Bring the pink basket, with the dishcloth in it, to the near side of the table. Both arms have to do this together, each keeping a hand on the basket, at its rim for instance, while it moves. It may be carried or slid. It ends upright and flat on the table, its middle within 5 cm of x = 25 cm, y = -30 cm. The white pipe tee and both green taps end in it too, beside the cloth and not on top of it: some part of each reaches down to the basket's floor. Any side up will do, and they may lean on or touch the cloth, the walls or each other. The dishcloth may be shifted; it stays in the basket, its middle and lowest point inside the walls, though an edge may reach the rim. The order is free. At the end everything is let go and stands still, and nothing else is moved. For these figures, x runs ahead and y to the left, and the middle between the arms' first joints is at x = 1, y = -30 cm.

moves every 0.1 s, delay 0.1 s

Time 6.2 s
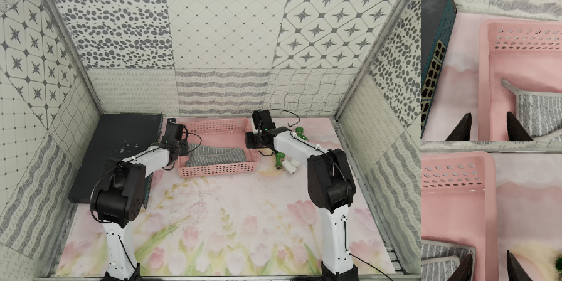C551 R550705420486580558599509511038 L468706411501574567599492507039

R500500499500499500462 L500500500500500499461
R500500499500499500462 L500500500500500499461
R499500500500499500485 L501500500500500499484
R498499499500499500489 L503499500500501499489
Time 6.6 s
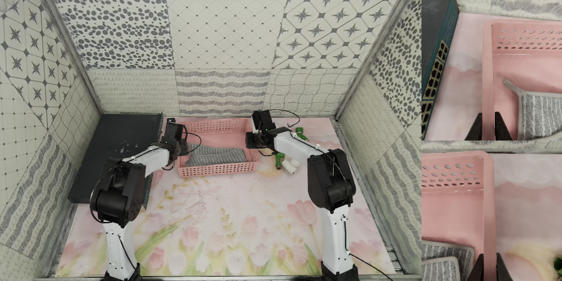C551 R550705420487580559599509510011 L467706411500574567599493508012

R498499499500499500489 L503499500500501499489
R499499499500499500489 L503499500500501499489
R500496498 L503497498
R500494495 L503494496
R501489485500500500490 L504489487
R503484475 L506483477
R507481462 L506481465500501499490
R507478456499502500490 L506478460
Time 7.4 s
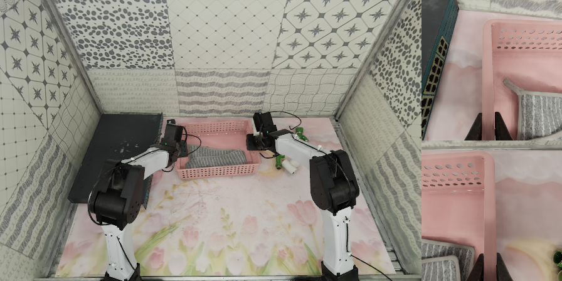C551 R551705414486580558599509511011 L468706406501575566600493507012

R507477460 L505477463501501499490
R507478462503503500490 L505477465
R507479463504503500490 L505478465504501500490
R507479461505503500490 L506479463505501500490
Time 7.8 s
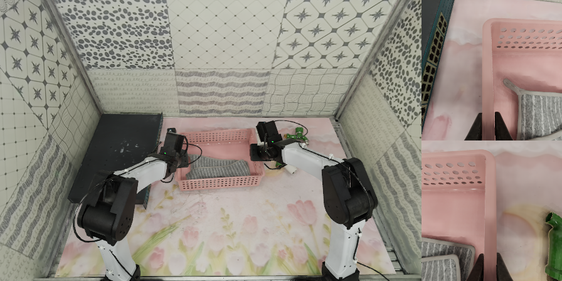C551 R553704399487583555599510509011 L470705393503578563600492505012

R505479476505503500490 L504479476505500500490
R505480477506503500490 L504479478506500500490
R506481474506503500490 L505481475506500500490
R507484463505504500490 L506483465505500500490
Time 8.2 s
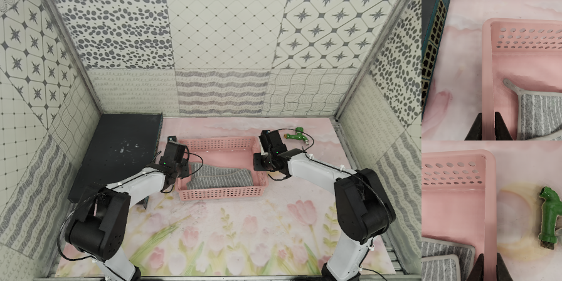C551 R554703390487583555599510509011 L471704384504577563600492503012

R505482475506503500490 L504481477506500500490
R505481477506503500490 L504481478506500500490
R505484473506503500490 L504483474505500501490
R506486463505504500490 L505486465504500500490
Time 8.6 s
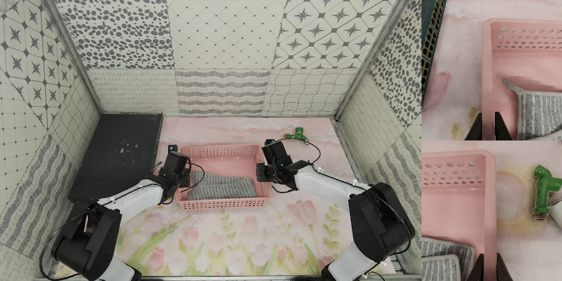C551 R556702378488582556599509507011 L473703374505577564600492502012

R505485474505503500490 L503485475505500500490
R505486474505503500490 L503487475504500500490
R505489470504503500490 L504490471504500500490
R507492462503504500490 L505492464
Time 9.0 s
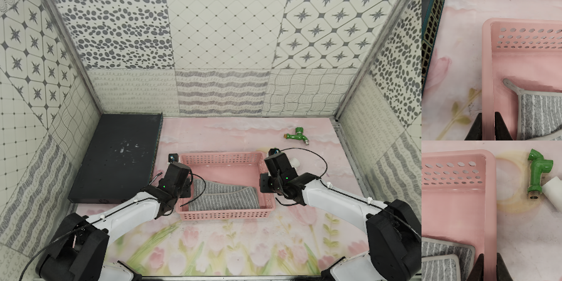C551 R558701366489581557599509506011 L475703363506576565600492500012

R506494463503503500490 L504494465503500500490
R505496470503503500490 L503496471
R505499475503503500490 L502498476
R504498481503503500490 L502498481
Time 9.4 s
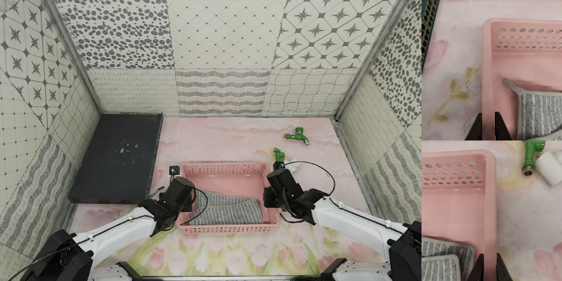C551 R560702354490581557599509505011 L476704352507576565600492499012

R503498487503503500490 L501498486
R502498491504503499490 L500498490503499500490
R502498494504503499490 L500499493503499500490
R502497496504503500490 L500497495504499501490
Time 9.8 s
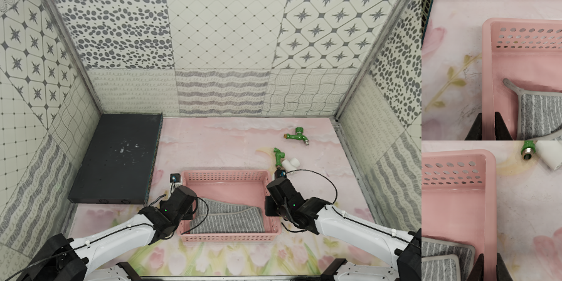C551 R560705350490582557599509504011 L477706348507576564600492498012

R503497496504502500490 L501499495504499500490
R503498495503502499490 L501500494503499500490
R503499494503502499490 L501501493
R502499495503502499490 L500502492
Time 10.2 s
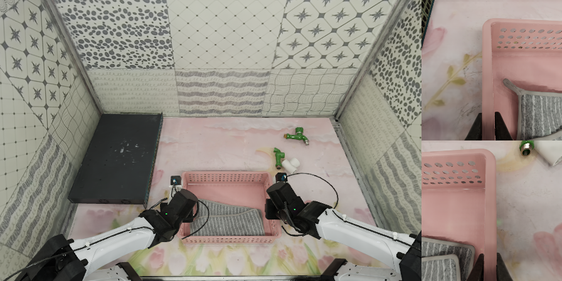C551 R560706348491581558599510503011 L477706347507575566600493498012

R502499496503502499490 L500502493
R502499497 L499502494
R502498498 L499502494
R502498498 L499502494
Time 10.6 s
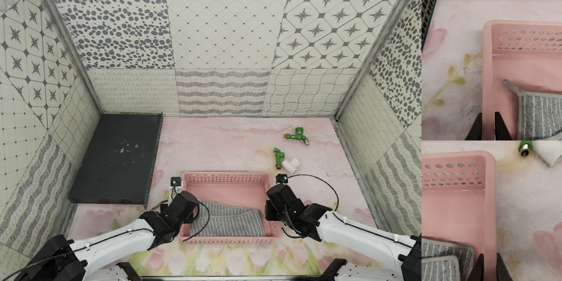C551 R560706348491580560600509503011 L477706347506574567600493498012

R502498498 L500502494
R502499498 L500502494
R502499499 L499502495
R502499500 L499501496
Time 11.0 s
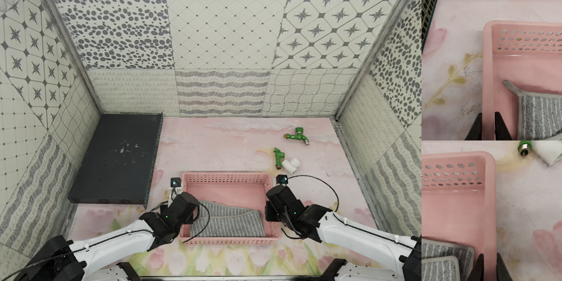C551 R560706347491579560600509502011 L477706346506573568600493499012

R502499500 L499501497
R502499501 L499501498
R502499501 L499502498
R502499501 L500502499
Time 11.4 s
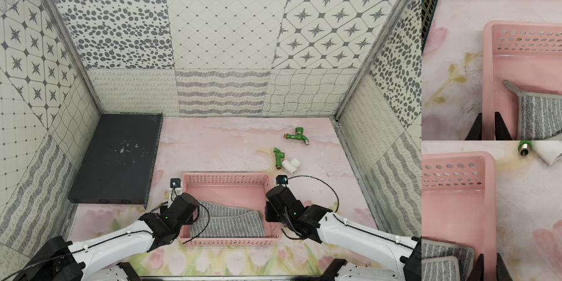C551 R560705347491579560600509502011 L477706346506573568600493499012

R502499501
R502499501
R502499501
R502499501
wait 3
R501499501500500500540 L500501499499500500540
R501499501500500500540 L500501499499500500540
R499499500500500500528 L498500501500501502528
R496499501 L497496505503500503500
R495498501 L497494506504500503500
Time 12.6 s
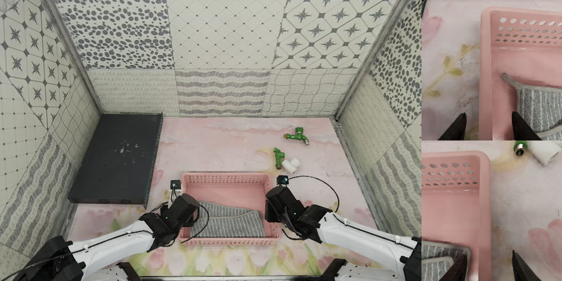C551 R562706346494580560600507501050 L478708344508576564600490499050

R496498501 L497494506504500503500
R495492501 L497488506504500502500
R495486501 L498482506504500502500
R498473505 L497467505504500501500
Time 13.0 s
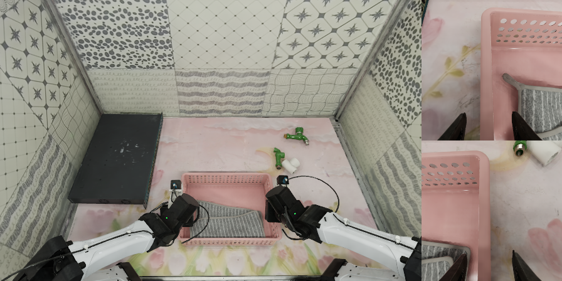C551 R562705347494580560600507501050 L477708344507576564600493498050

R500463508 L496453505504499500500
R507460518499500502500 L484446505503499499500
R514463526498500501500 L471450502
R519477531497500500500 L459469498
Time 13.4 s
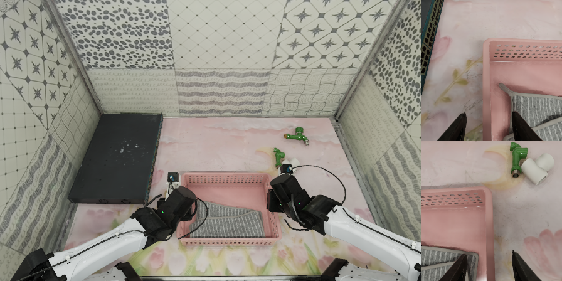C551 R564690354493577564599511498050 L474693347507572569599490500050

R517490531496498500500 L458483494497503503500
R514499531495497500500 L461492493497505502500
R505501521496496501500 L477496494497506502500
R504498525499496502500 L483500494498507501519
